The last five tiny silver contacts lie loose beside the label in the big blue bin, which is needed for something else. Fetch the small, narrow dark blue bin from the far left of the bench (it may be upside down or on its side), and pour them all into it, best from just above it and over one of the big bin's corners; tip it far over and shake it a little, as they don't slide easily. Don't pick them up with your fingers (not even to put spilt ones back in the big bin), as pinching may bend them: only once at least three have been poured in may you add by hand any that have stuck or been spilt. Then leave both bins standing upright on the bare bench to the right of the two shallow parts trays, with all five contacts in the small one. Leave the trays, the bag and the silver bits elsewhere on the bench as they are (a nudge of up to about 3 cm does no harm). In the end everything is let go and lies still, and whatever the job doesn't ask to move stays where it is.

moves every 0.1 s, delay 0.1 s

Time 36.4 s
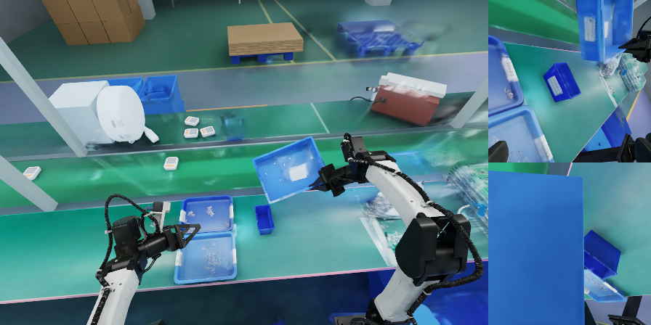C547 R551660368438575523536553423006 L451659332577529557556425463093

R493484501506497504494
R493484502505497504494
R493484502505498504494
R493484502505498504494
R493484501505498504494
R493484501505498504494
R493484502505498504494
R493484502505498504494
R493484502505498504494
R493484501505498504494
R493484501505498504494
R493485502505498504494
R494485502505498504494
R494485502505498504494
R494485502505498504494
R494484502505498504494
R492485507514495500494
R490486513523493496494
R487481519536490493494
R487476522545490491494
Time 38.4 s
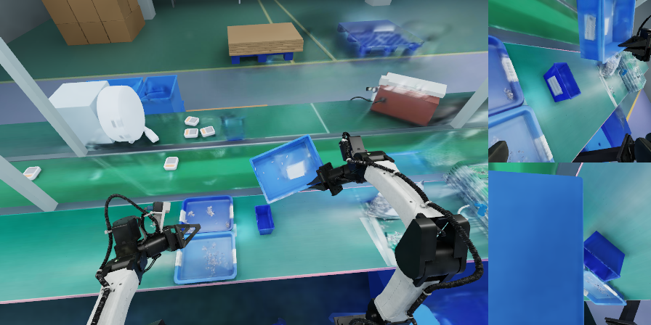C547 R549659369438574527540559430006 L451659332577529557556425463093

R489470521550491492494
R490466521553492493494
R492466517552493493494
R493466515550494491494
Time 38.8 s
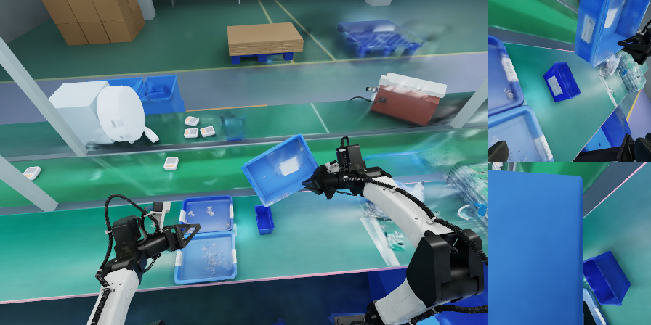C547 R544658370439565545551576460006 L451659332577529557556425463093

R491460513548495486494
R488454512548496482494
R487448506549499480494
R488446500550503480494
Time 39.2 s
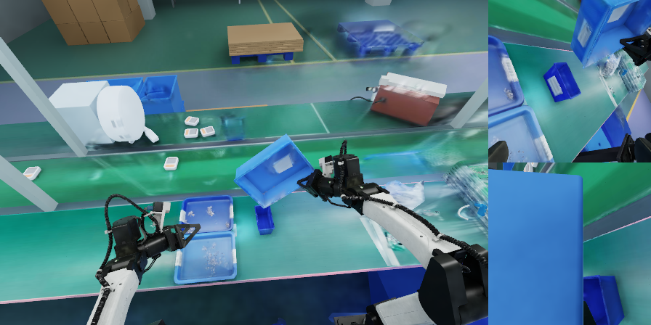C547 R539654370441555559565576494006 L451659332577529557556425463093

R493449491550509482494
R496450488550513484494
R500454482548518487494
R503455480547522491494
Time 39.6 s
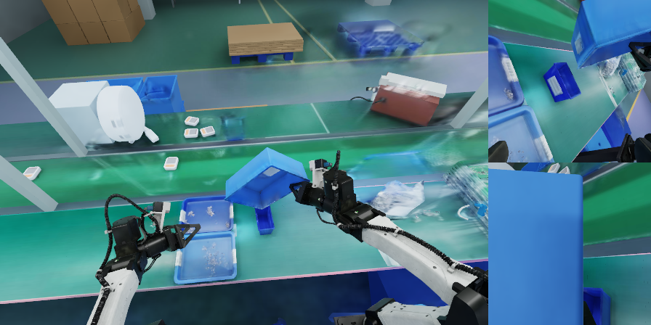C547 R531650361448542574579556524006 L451659332577529557556425463093

R505460477544524495494
R509463475542525499494
R512471479537523503494
R515477483532521507494
